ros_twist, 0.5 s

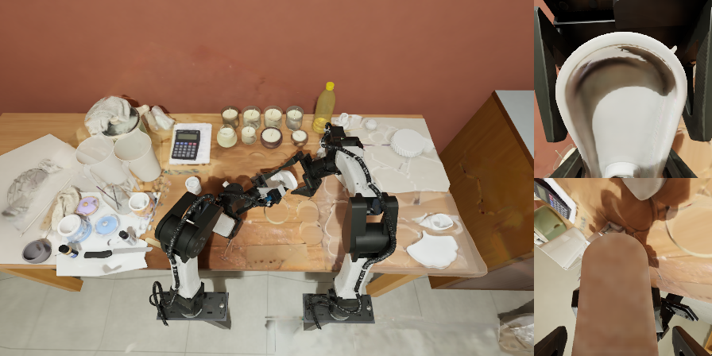R 349 -69 176, 0 81 -59, -65 -45 -62, 85. L 363 -50 152, 57 -82 3, -62 -45 -64, 60. Camera -110 -14 948, 51 2 -86, 2 -100 -1

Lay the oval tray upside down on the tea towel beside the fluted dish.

right_twist: {linear: {x: -0.003, y: 0.001, z: 0.000}, angular: {x: 0.00, y: 0.01, z: 0.01}}
right_gripper: {position: 0.086}
left_twist: {linear: {x: 0.000, y: 0.000, z: 0.000}, angular: {x: 0.00, y: 0.00, z: 0.00}}
left_gripper: {position: 0.047}
